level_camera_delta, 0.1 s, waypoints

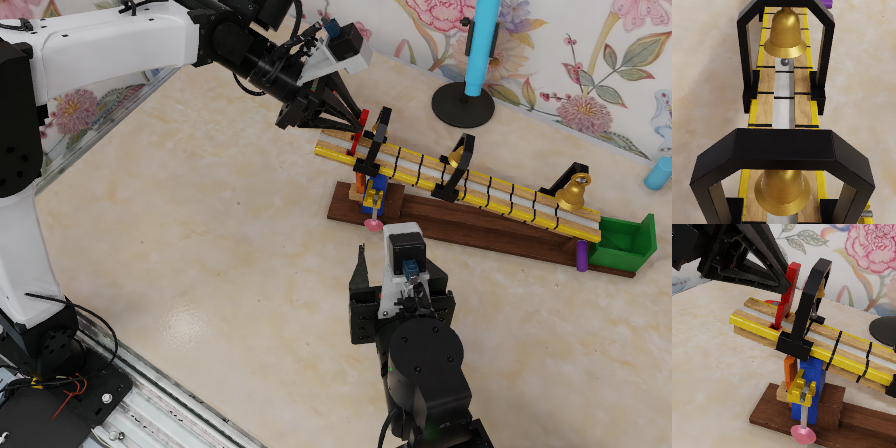R 53 522 304, -10 13 99, 99 -1 11, 52. L 18 525 511, 82 53 -19, -21 -2 -98, 15. Camera 714, -1 83 55, 100 1 0

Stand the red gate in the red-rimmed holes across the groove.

R499499499500500500501 L498506496501499501485
